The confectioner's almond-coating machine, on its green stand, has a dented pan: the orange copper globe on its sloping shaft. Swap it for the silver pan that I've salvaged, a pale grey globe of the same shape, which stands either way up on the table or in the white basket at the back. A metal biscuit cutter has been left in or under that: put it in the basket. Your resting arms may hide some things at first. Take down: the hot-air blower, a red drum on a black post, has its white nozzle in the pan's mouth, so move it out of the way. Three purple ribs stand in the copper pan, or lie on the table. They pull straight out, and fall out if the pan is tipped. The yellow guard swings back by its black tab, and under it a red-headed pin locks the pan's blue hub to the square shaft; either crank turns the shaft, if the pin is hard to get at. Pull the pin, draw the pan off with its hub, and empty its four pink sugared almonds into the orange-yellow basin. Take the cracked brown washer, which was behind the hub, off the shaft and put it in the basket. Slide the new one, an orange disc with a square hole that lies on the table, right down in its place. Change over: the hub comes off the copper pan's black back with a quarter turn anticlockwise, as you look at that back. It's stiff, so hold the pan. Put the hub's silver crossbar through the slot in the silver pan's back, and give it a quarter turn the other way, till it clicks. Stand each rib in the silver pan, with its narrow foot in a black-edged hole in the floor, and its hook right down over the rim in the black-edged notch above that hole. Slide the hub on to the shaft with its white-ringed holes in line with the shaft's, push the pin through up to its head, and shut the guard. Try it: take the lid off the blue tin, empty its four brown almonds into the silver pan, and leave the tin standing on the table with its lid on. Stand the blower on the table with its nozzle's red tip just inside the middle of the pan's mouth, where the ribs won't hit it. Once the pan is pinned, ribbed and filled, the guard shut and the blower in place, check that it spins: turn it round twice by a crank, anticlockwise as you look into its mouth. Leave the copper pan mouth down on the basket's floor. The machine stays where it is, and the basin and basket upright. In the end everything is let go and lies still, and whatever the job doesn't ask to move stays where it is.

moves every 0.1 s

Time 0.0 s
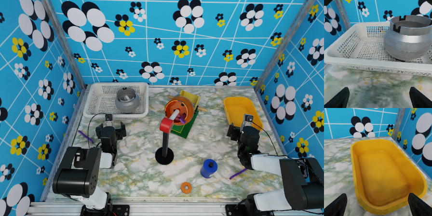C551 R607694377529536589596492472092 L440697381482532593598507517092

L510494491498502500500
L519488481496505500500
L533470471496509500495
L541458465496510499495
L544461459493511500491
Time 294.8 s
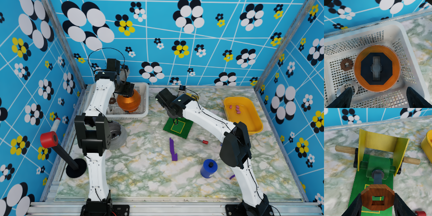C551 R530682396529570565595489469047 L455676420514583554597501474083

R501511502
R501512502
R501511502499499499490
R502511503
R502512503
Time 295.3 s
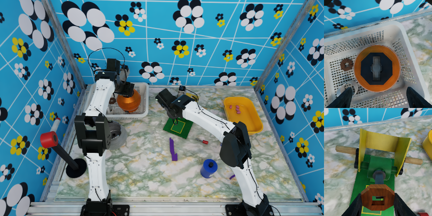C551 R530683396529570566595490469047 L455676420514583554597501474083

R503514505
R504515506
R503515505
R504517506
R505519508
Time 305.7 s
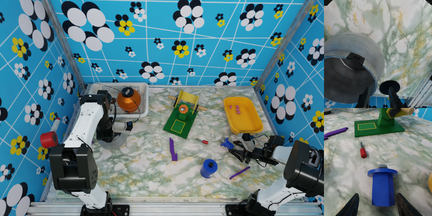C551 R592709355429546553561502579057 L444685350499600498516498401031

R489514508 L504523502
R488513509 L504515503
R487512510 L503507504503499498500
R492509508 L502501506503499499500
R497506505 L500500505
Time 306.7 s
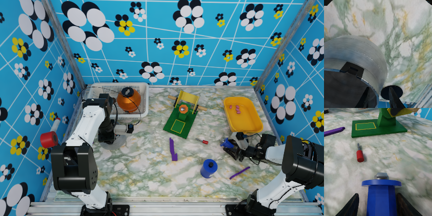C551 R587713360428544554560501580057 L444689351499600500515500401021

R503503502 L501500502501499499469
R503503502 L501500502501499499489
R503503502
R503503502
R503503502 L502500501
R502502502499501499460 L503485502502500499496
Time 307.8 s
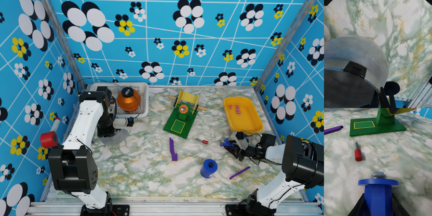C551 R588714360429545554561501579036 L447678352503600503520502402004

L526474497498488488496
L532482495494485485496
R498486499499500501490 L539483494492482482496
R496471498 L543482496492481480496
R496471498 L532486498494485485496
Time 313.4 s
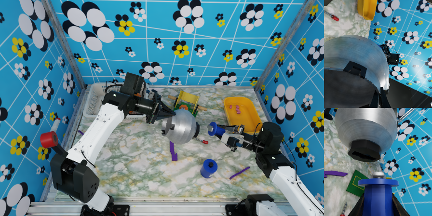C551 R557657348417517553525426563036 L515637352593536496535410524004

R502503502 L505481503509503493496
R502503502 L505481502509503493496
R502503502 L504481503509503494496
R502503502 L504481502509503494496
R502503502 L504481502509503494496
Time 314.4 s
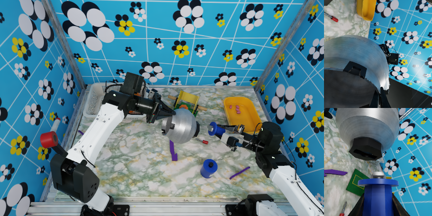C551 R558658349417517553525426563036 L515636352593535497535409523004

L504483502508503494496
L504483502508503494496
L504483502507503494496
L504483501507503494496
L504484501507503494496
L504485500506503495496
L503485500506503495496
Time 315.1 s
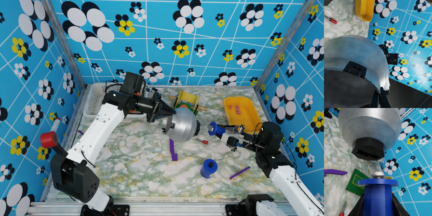C551 R558658349417517553525426563036 L515636353594535498534408521004

L503486499505503495496
L503486499505503495496
L503486499505503495496
L503486500505503495496
L503486499505503495496
L503486499505503495496
L503487499504503496496
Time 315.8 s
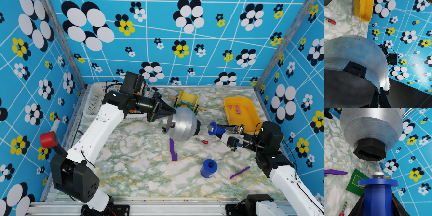C551 R558658349417517553525426563036 L516635353594534498534408519004

L502488498504503496496
L502488498503503496496
L502490498503503496496
L502491498503503496496
R496504499505503500490 L503488500496502495496
R492507498510505501490 L503485502490501493496
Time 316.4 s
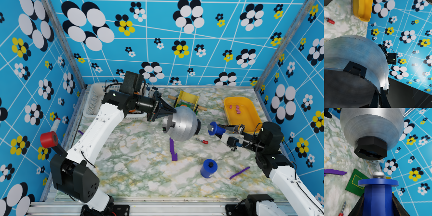C551 R557658349417516554525425561036 L516634353594533497533408521004

R491508500516507500490 L502488504482499494496
R491504503520509500490 L502492505478498496496
R494497508523511501490 L500495507475496497496
R495493509525512501490 L499498508473495498496
R498491508520510501490 L498499508471494499496
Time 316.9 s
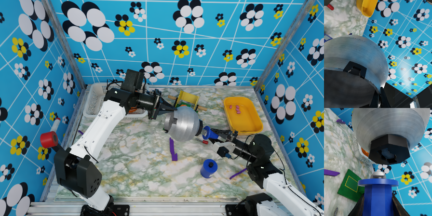C551 R552663347420507560526415545036 L517634355595530495529416546004

R502490507514508501490 L498499508470494499496
R505489506510507502490 L498499507470494499496
R504494503506505501490 L497499506470494498496
R503499502503504501490 L498497503479497498496
R502502501502503501490 L500495502488499497496
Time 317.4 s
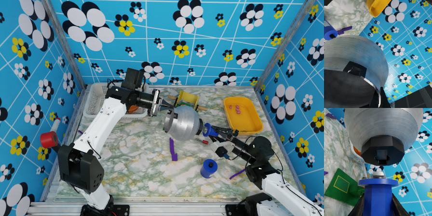C551 R552660349423500563529411536036 L516636359595530495525433570004

R502502501502503501490 L500494501494500497496
R501503500 L500495501497500497496
R501503500 L500495501498501497496
R501503500 L499495501498501497496
R501503500 L499496500498501498496
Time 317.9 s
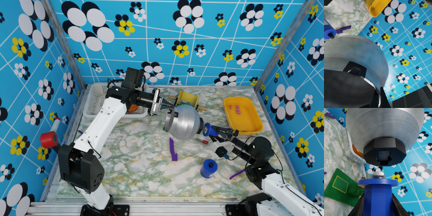C551 R552660349423499564529411535036 L516635359595530496524434571004

R501503500 L499496501
R501503500 L499496501499501498496
R501503500 L499496501
R501503500 L499497500
R501503500 L499497500
R501502500 L499497501
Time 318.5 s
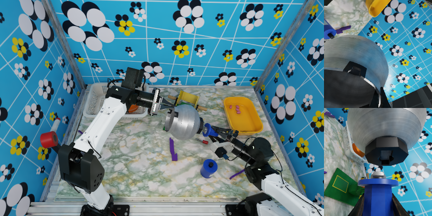C551 R552661349424499564530411534036 L516635360595530496524434571004

L499497501
R502497501 L499499500498500499496
R502494502501500500490 L498502500496499500496
R502493503 L498504501496499501496
R501493502 L498504501496499501496
R500493502 L498504500496499501496
R501493502 L498504501496499501496
R501493502 L498504501496499501496
R501493502 L498503501496499501496
R500493502 L498503501496499501496
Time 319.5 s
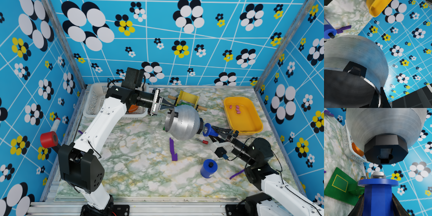C551 R553661349424499565530411534036 L516636359595530496524434572004

R500493502 L498503501497499501496
R500494501 L498503501497499501496
R500496501 L498503502497499500496
R500496501 L498503502497499500496
R500496501 L498503502497499500496
R500496501 L498503502497499500496
R500496501 L498503502497499500496
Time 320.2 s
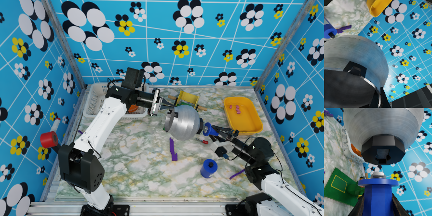C551 R553660349424499565530411533036 L516636359595530496524435572004

R500497501 L498503501
L499503501
L500503500
L500503500
L500503500
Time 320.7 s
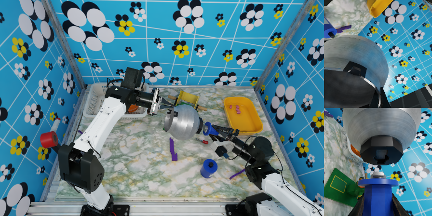C551 R553659349424498565530411533036 L516636360595530496523436573004

L500503500
L500503500
L500503500
L500503500
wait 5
R497501499500503502490
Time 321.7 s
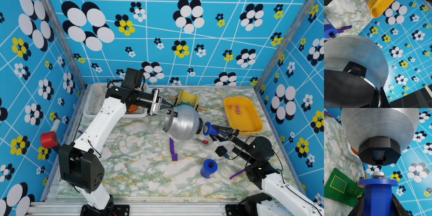C551 R553659350424499565530410533036 L516636360595530496523436574004

R494502498498506504490
R493501498498508506490
R494500499497510507490
R497501502497512507490
R498502503496513507490
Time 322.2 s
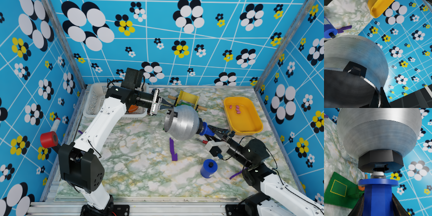C551 R548658349428497569535413533036 L516636360595530496523436574004

R502502503497511506490
R506503503498508505490
R505498504500506504490
R500493502501504504490
R497493501502503503490
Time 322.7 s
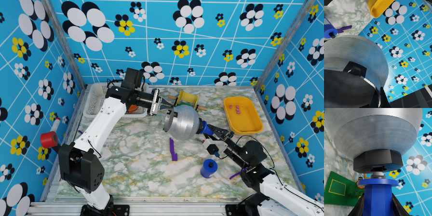C551 R548658350433497574540414532036 L516636360595530496523436574004

R495492500502502503490
R496490501503502503490
R496488501503502503490
R496493496503501503490
R496498491503500502490 L502500498
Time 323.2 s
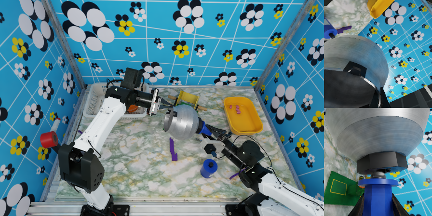C551 R546659350434498575540414533036 L515636360595530497523436574004

R496500489503500503490 L502499498
R496502487503499503490 L501499498
R494502486503497502490
R494502486503495501490
R495498490503494499490
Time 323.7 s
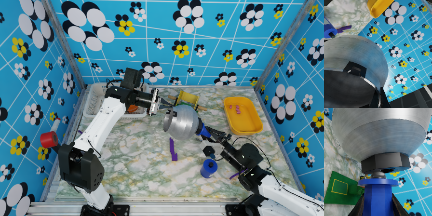C551 R545660349435497576540414531036 L515636360595530496523437574004

R494496494504492497490
R495494496504489496490
R494492498504487495490
R495491500503489496490
R495493500503490496490
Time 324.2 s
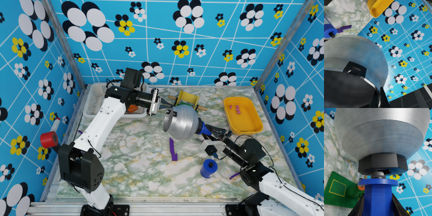C551 R545658350429499571533411532036 L515636360595530496523437574004

R495494499502492497490
R496493499502494499490
R496494498502495500490
R496494497502496501490
R496494497502497501490
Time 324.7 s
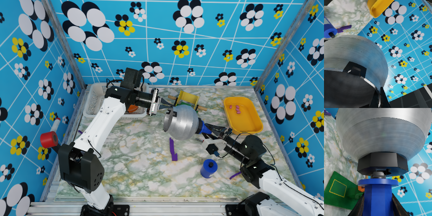C551 R545658351426501567530411534036 L515636360595530496523437574004

R496494497502498501490
R497493497503498501490
R497491498503498501490
R498492498503498501490
R497492497503498501490
R497492497503498502490
R497491497503498502490
R497491497503498502490
R497492497503498502490
R497492498503498502490
R497491498503498502490
R497491497503498502490
R497490497503498502490
R497490497503498502490
R497490497503498502490
R497490497503498502490
R498490497503498502490
R498490498503498502490
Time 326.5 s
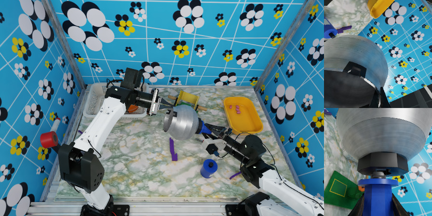C551 R545658351426501567529411534036 L515637360595530496523437574004

R498491498503498502490
R498491498503499502490
R498490498503499502490
R498491498503499502490
R498490498503499502490
R498491498503499502490
R498490498503499502490
R498491498503499502490
R498491498503499502490
R498491498503499502490
R502491495504498503490
R505492492504498504490
R508494492504498504490
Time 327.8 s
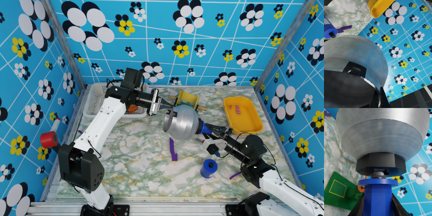C551 R546657350425499566530410533036 L515636360595530496523437574004

R509498491503498504490
R508504494
R508509496
R509514497 L499500502
R509517498497501500490 L499500502
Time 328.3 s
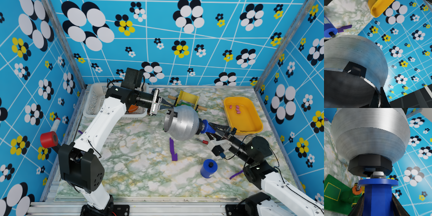C551 R548654349424494565532410529036 L516636360595530496523437574004

R507516497497501499490 L499500502
R504514497497500500490 L499501502
R503514498497501500490 L499501502
R503515499496501499490 L499501502
R504517501495502499490 L499500502
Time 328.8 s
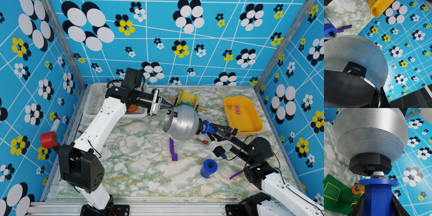C551 R549654348423493564532410528036 L516636360595530496523437574004

R504518504493502498490 L499500502
R504518504494503498490
R504518503494502498490
R503517503494502498490
R503516503494502498490
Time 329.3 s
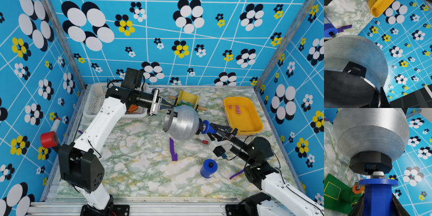C551 R549654348423494564532410529036 L516636360595530496523437574004

R503516503494502498490
R503516503495502498490
R503515503495502498490
R503514503495502499490
R503514502495502499490
R503514502495502499490
R503514502495502499490
R503514502495502499490
R503514502495502499490
R503513502496502499490
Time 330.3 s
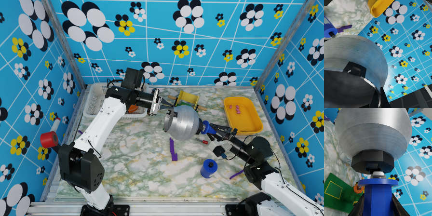C551 R549655349423495564531410530036 L516636360595530496523437574004

R503512502496502499490
R502511502496502499490
R502510501497502499490
R502509501497502499490
R502508501
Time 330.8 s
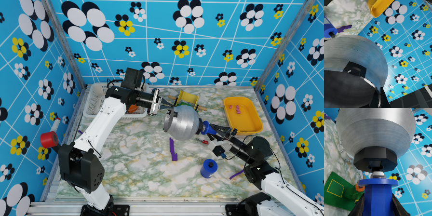C551 R549656349424497565531410532036 L516636360595530496523437574004

R502507500
R501506500
R501506500
R501505500
R501505500
R501505500
R501505500
R501505500
R501505500
R501505500
R501505500
R501505499
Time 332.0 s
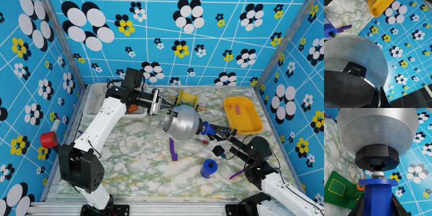C551 R550657349424498565531411533036 L516636360595530496523437574004

R501504499
hold
R499496499500504504490
R497493498500508507490
R496491499499511509490
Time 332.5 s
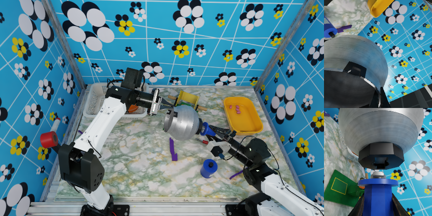C551 R549659349427498568534412534036 L516636360595530496523437574004

R497488501500513511490
R502487504501512509490
R505489505501509507490
R503485505502506505490
R498481504504503505490
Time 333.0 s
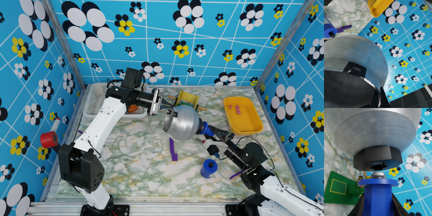C551 R548658349435496575542415532036 L516636360595530496523437574004

R494480502505501503490
R493480502505501503490
R493478502506500503490
R493477502506500503490
R494483498505500503490
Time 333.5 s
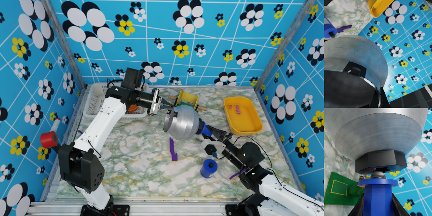C551 R546659350435497576542415533036 L516636360595530496523437574004

R495488493505500502490
R495490491505500502490
R495492489505499502490
R493493488505497502490
R492493489505495501490
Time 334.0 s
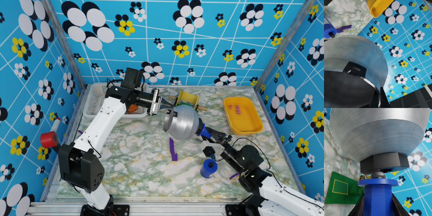C551 R546660348437497578543415532036 L515636360595530496523436574004

R493489494506493499490
R494485498506492497490
R494483500507489496490
R494481501507488495490
R494480503507489496490
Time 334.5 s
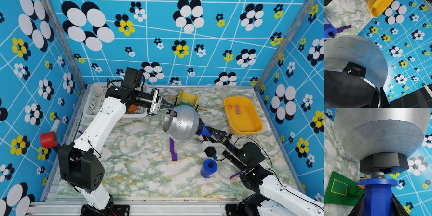C551 R546659349432498573537413532036 L515636360595530496523436574004

R493482502506489496490
R493485501505491497490
R494485501504493498490
R494486499504495499490
R495486499504496500490
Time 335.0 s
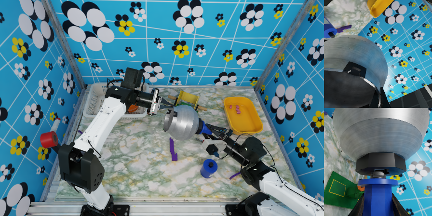C551 R546658350428499570533411533036 L515636360595530496523436574004

R495486499504496500490
R495486498504496500490
R495489498503496500490
R495492498503497500490
R495493498502497500490
R495493498502497500490
R496493498502497500490
R496493499502497500490
R496493499503497500490
R495492498503497500490
R495492498503497500490
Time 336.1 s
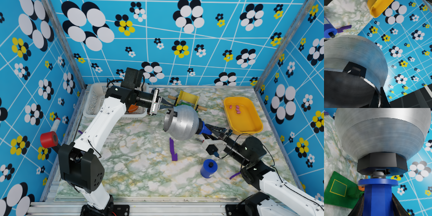C551 R546658350428500569532411534036 L515636360595530496523436574004

R495492498503497500490
R496491498503497500490
R496491499503497500490
R496492499503497500490
R495492498503497500490
R495491498503497500490
R495491498503497500490
R496491498503497500490
R496491499503497500490
R496491498503497500490
R495491498503497500490
R495491498503497500490
R496491498503497500490
R496491499503497500490
R496491498503497500490
R495491498503497500490
R495491498503497500490
R496491498503497500490
R496491499503497500490
R499485497506496501490
R501478495509495502490
R505483494507495502490
R506487493506496502490
R504491493505496501490
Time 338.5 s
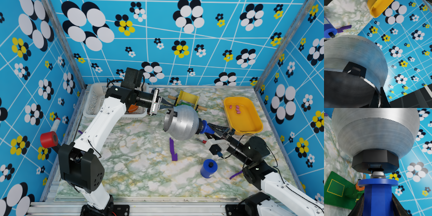C551 R548656350427498568532411532036 L515636360595530496523436574004

R504496494504496501490
R505498495503497501490
R505496495503497501490
R501493495504497501490
R499492495504497501490
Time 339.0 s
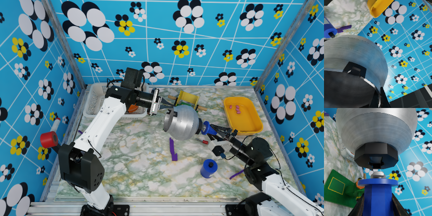C551 R550657349426498567532411532036 L515636360595530496523436574004

R498493496503497501490
R498494496503498501490
R499497498502499501490
R500499499501500500490
R501501500500500500490
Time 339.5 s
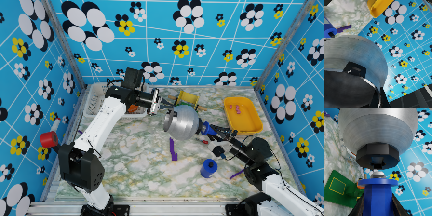C551 R550658349426498567532411532036 L515636360595530496523436574004

R501502500
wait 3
R499498499
R499498499
R499498499
R499498499
R499498499
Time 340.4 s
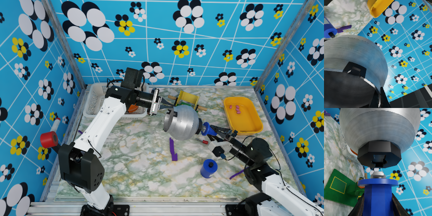C551 R551658349426498567532411533036 L515636360595530496523436574004

R499498500
hold
hold
hold
R495498500500499504490
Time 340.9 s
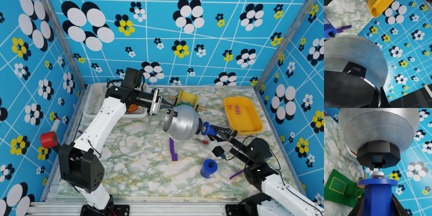C551 R550658349426498567532411532036 L515636360595530496523436574004

R491498500500498508490
R489497500501497512490
R489493500502496515490
R494487500504498512490
R498482499505500509490
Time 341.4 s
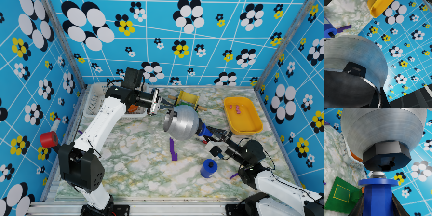C551 R547661350424492564539415536036 L515636360595530496523436574004

R498478499506501506490
R495481501504501503490
R494486502503501502490
R494486503502501502490
R494487504502502502490
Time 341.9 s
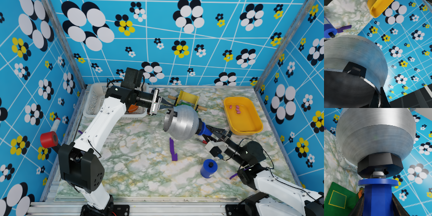C551 R545658349424488564542416534036 L515636360595530496523436574004

R494487505502502501490
R493492504
R493498503
R493500503
R492500502503499501490 L501500498
